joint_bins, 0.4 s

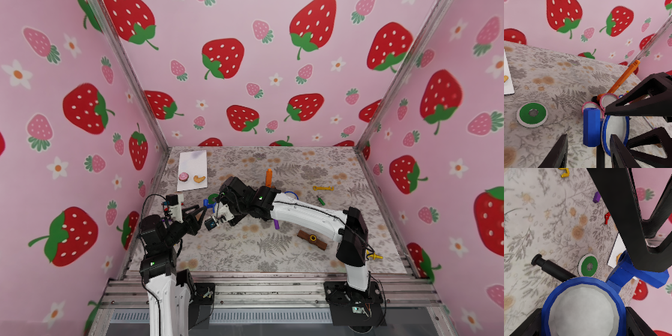R joints 64 114 105 -40 2 -70, 247 174 198, 32 58 -75, 62 47 63, 69. L joints 20 27 25 -19 49 -11, 233 253 222, 83 -52 -23, -39 -81 43, 39. Camera -118 62 886, 63 0 -78, -1 -100 -1

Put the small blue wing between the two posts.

128 128 128 128 128 128 75 112 134 127 141 114 120 105
